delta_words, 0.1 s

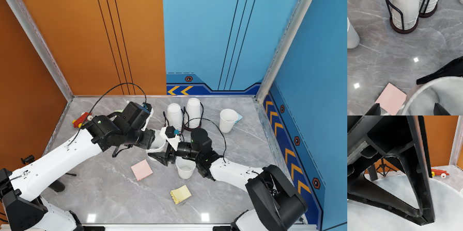R -77 654 397, -97 8 21, 21 2 98, 79. L -104 624 419, 28 81 51, 91 -5 -40, 53. Camera 878, 0 77 64, 100 0 0

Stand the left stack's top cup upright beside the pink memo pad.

R down 1 near 1 ccw 1 close 11 L right 2 up 3 away 10 tipaway 2 ccw 2 tipright 1 close 1
